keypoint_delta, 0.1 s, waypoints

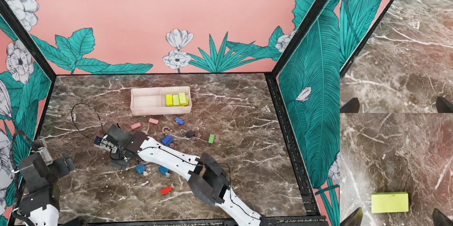R -203 865 297, -43 89 16, 27 -4 96, 84. L -416 782 244, -33 67 67, 90 0 44, 91. Camera 920, 0 87 49, 100 0 0

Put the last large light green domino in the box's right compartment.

R501515497497495485491501495 L499501499506499502497499499
